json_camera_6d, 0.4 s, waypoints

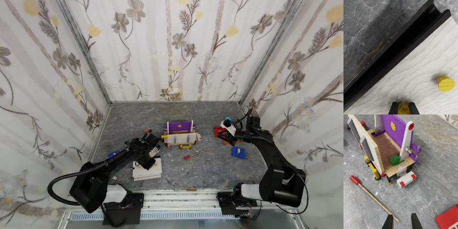R 288 121 834, -72 6 69, 49 -67 56, 20. L -146 298 826, -1 64 77, 80 47 -38, 14. Camera 893, 1 -64 -77
{"right": {"position": [0.288, 0.121, 0.834], "rotation": [-0.497, -0.738, -0.455, 0.487, -0.672, 0.558], "gripper": 0.020}, "left": {"position": [-0.146, 0.298, 0.826], "rotation": [0.604, -0.605, 0.519, 0.797, 0.471, -0.379], "gripper": 0.014}}

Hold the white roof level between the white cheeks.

{"right": {"position": [0.287, 0.122, 0.833], "rotation": [-0.492, -0.740, -0.458, 0.487, -0.670, 0.560], "gripper": 0.020}, "left": {"position": [-0.146, 0.294, 0.817], "rotation": [0.603, -0.604, 0.521, 0.798, 0.468, -0.381], "gripper": 0.000}}
